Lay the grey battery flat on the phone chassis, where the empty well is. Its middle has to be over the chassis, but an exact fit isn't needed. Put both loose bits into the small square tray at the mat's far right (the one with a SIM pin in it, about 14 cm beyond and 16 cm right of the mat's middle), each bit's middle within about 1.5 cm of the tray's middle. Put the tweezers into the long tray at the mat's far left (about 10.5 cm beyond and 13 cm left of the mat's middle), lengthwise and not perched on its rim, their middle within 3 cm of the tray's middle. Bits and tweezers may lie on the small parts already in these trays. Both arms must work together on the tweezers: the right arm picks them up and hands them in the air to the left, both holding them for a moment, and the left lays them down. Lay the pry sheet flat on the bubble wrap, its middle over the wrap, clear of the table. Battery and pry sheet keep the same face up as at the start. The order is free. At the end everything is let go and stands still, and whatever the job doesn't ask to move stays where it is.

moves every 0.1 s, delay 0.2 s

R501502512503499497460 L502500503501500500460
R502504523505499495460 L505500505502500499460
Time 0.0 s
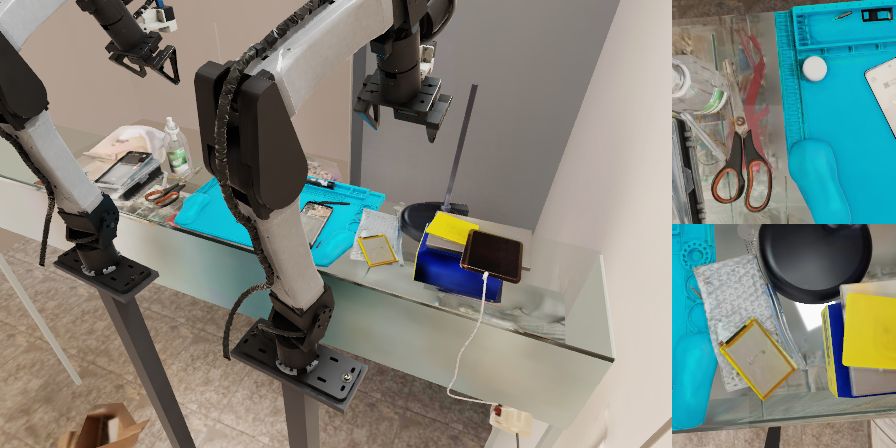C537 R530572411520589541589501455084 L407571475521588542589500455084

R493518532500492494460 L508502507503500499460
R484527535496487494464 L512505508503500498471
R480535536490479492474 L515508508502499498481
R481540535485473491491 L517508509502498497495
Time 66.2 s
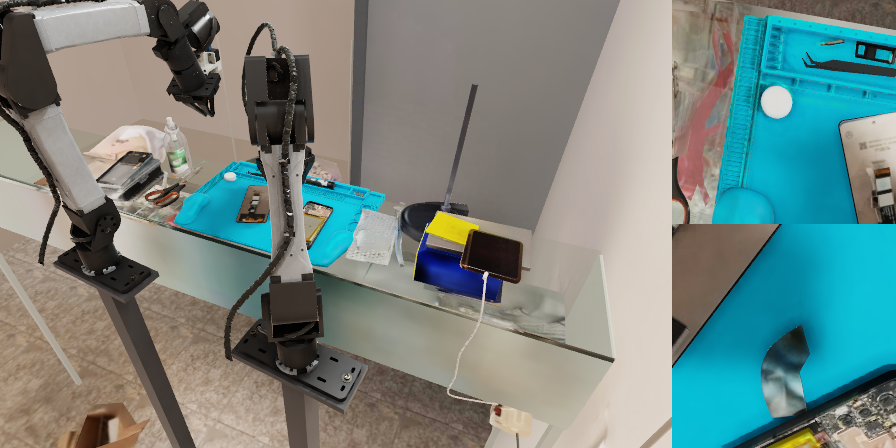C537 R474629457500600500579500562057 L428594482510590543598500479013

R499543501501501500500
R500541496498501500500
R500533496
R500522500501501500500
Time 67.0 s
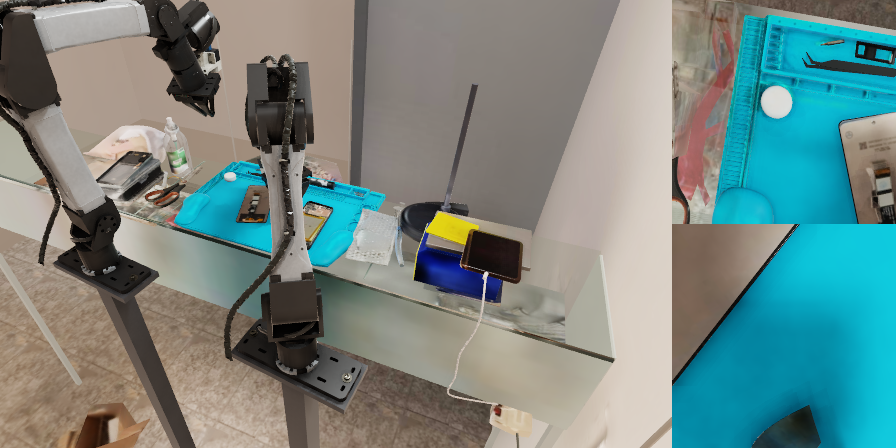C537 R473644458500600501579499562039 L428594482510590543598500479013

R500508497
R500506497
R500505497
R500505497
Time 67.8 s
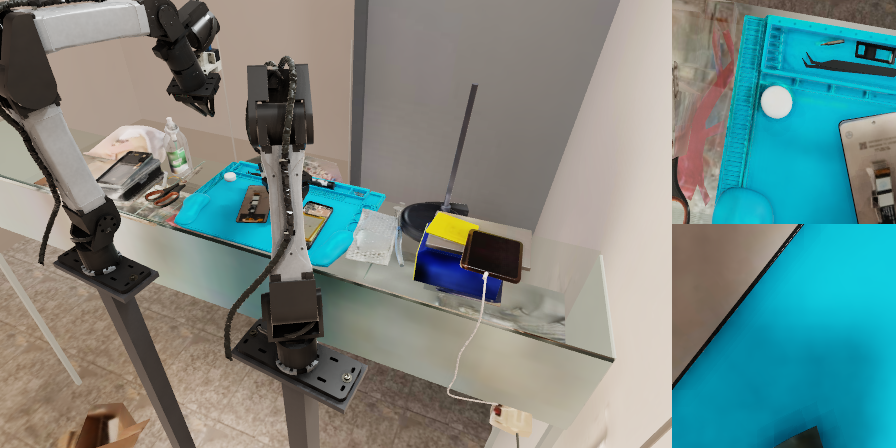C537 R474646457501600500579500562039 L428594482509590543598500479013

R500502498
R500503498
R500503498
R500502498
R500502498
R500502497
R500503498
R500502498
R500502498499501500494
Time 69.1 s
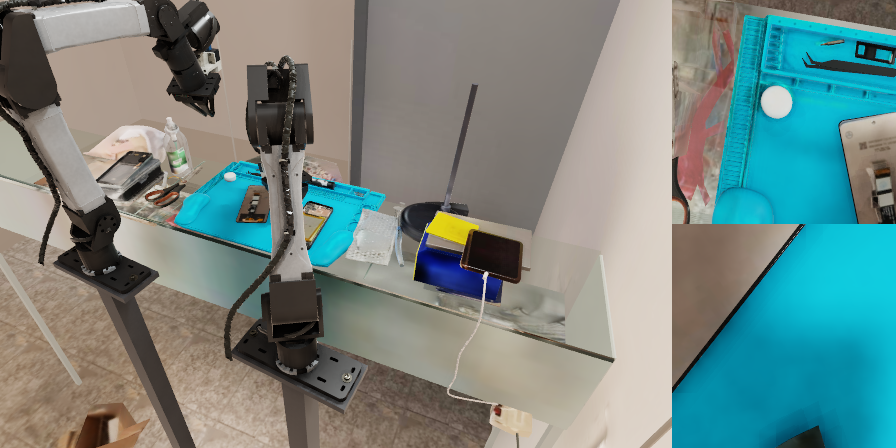C537 R473646457500600500579500561028 L428594482509590543598500479013

R501501499500500500488
R501501499499500500494
R501502499499500500494
R496498501499500500494
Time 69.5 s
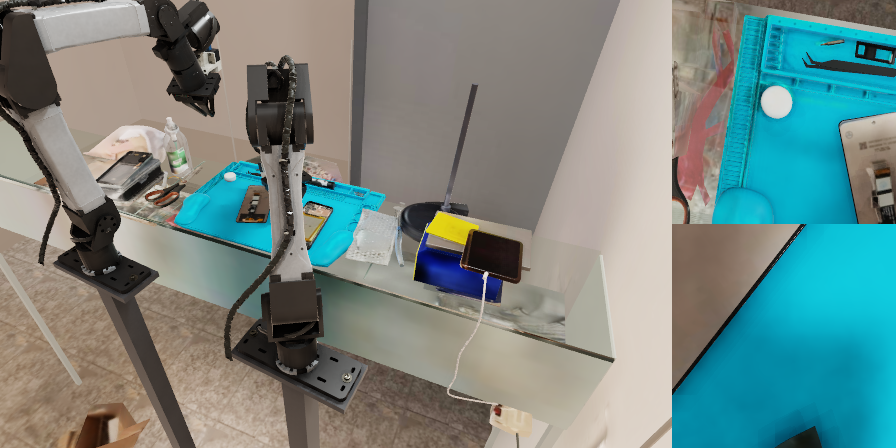C537 R473646457500600500579500561025 L428594482509590543598500479013

R491494502499500500504
R491481503
R492468503
R496463504
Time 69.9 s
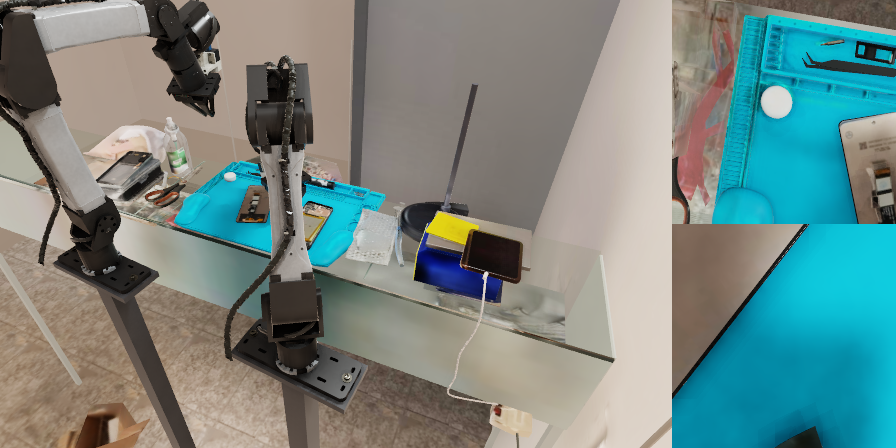C537 R472645456501600499579500561025 L428594482509590543598500479013

R500463504
R501472501
R501478500
R501481501
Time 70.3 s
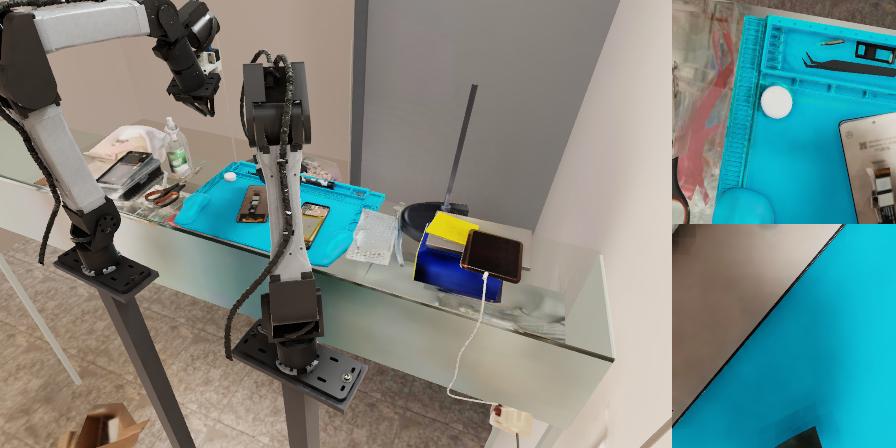C537 R471640457501600498579501562025 L428594482509590543598500479013

R501481504
R500481505503501501500
R500481506504501501500
R500483505504500501500
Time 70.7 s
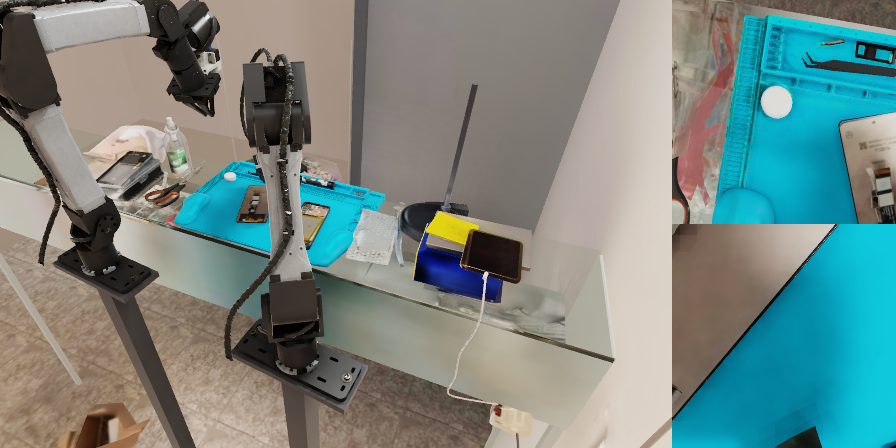C537 R471639456501600497579501561025 L428594482509590543598500479013

R500487503503500501500
R500489502
R499493502
R499497501
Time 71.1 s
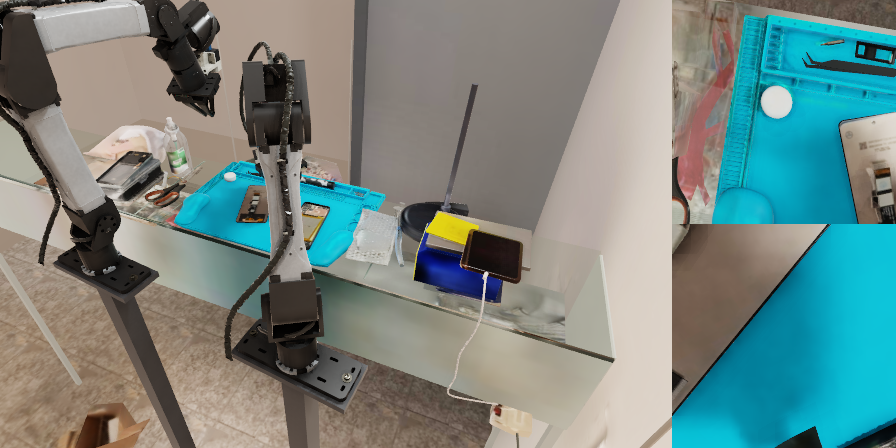C537 R471636457501600499579500561025 L428594482509590543598500479013

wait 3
R507499497500502500500
R514496493500504500500
R531495484500509500500
R547495475499514500500
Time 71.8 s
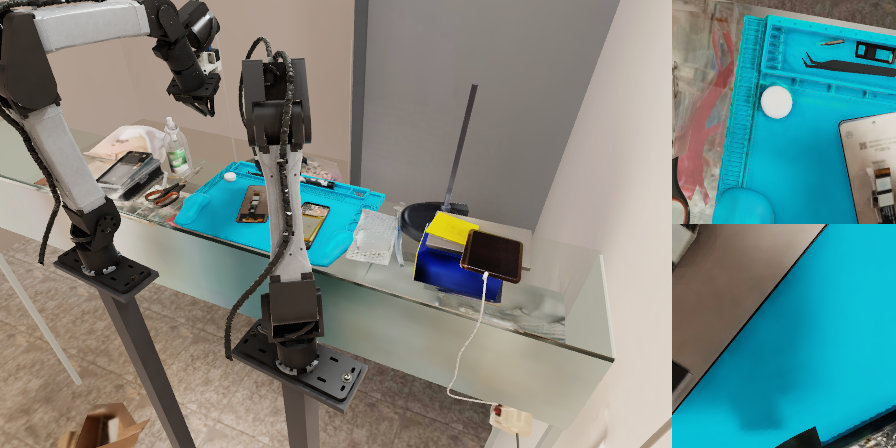C537 R471635457500600500579500561025 L428594482509590543598500479013

R561498472500519500500
R566501475503521500500
R566505474503521499500
R565508473502521499500
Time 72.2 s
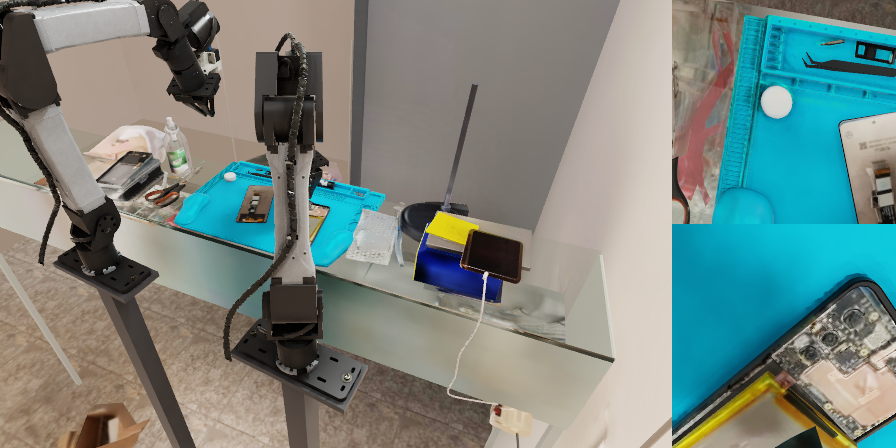C537 R489632448500600500589500546025 L428594482509590543598500479013

R564510473502520499500
R564513472501520499500
R556516476502516499500
R548517482502513498500
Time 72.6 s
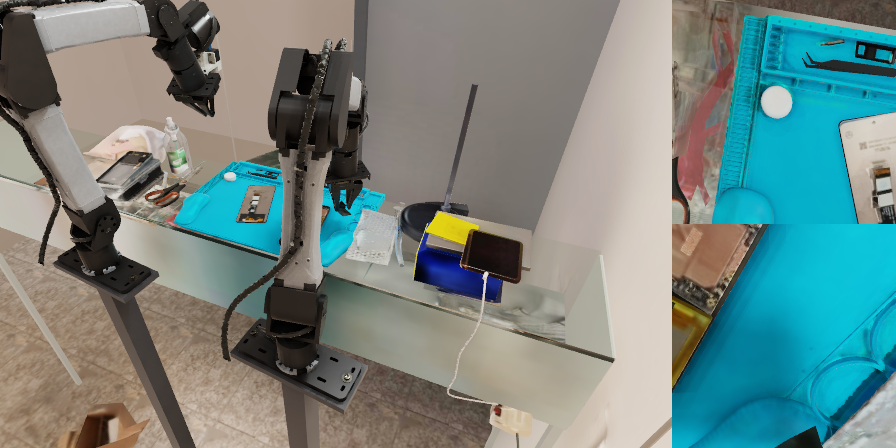C537 R513633438500600501598500519025 L428594482509590543598500479013

R531521488501507499500
R520524491500504499500
R509526493
R503528493498500500500
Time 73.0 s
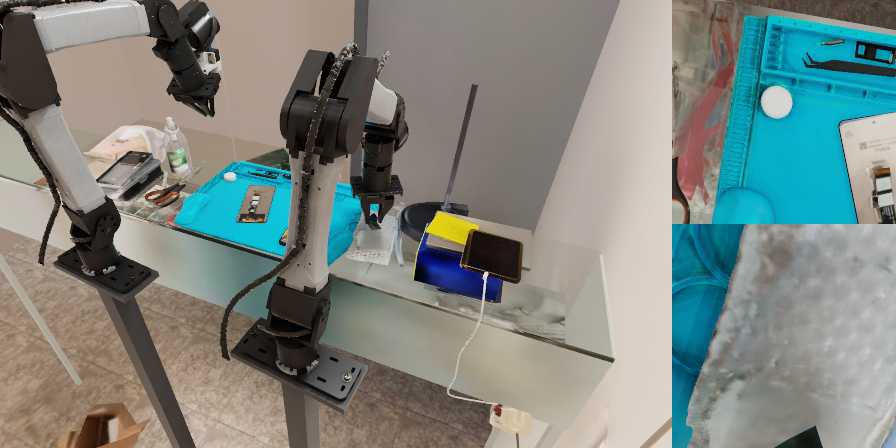C537 R523636434501600503600499509025 L428594482509590543598500479013

R501526493497499501500
R500524493496499501500
R500521493496499501500
R500520493496499502500
